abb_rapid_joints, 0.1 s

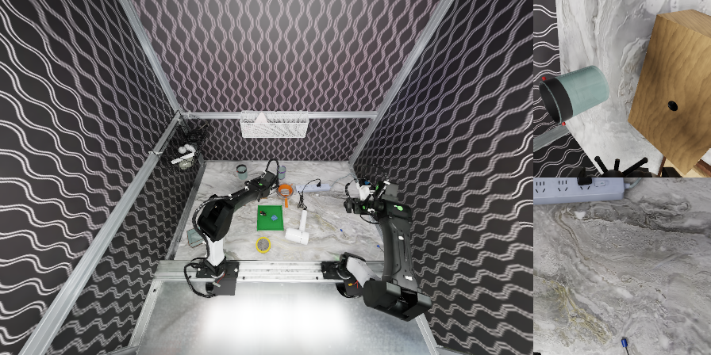R joints -18 57 64 -64 -11 -16, 241 -351 228, 57 0 -82, 0 -100 0, 93. L joints -35 107 78 -31 -37 48, 422 129 123, 68 27 -68, -66 -18 -73, 45. Camera -126 58 887, 63 1 -78, 1 -100 -1
T_ROB_R: MoveAbsJ [-18.4,56.9,63.9,-63.7,-11.0,-15.5], vmax, fine, tool0;
T_ROB_R: g_MoveTo 92.8;
T_ROB_L: MoveAbsJ [-34.7,107.2,77.7,-30.6,-37.4,47.8], vmax, fine, tool0;
T_ROB_L: g_MoveTo 45.0;

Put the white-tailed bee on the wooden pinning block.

T_ROB_R: g_MoveTo 93.2;
T_ROB_L: MoveAbsJ [-35.2,113.2,85.0,-40.8,-41.2,57.4], vmax, fine, tool0;
T_ROB_L: g_MoveTo 44.6;
